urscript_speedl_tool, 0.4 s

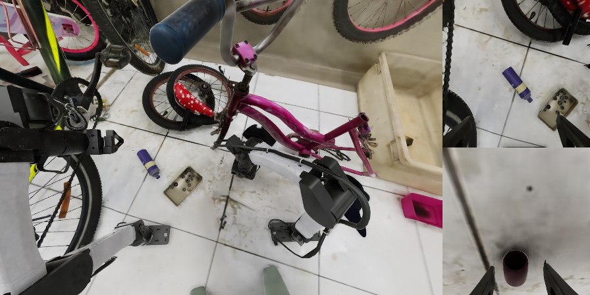R 102 702 186, 0 99 -11, 95 -4 -30, 50. L -356 416 215, 1 87 48, 100 -2 2, 92. Camera 725, 1 90 43, 100 -1 0

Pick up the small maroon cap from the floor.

speedl(in_tool([-0.026, 0.007, -0.055, -0.06, 0.29, 0.03]), a=5) # right
rq_move(114) # right
speedl(in_tool([0.000, 0.000, 0.000, 0.00, 0.00, 0.00]), a=5) # left
rq_move(0) # left
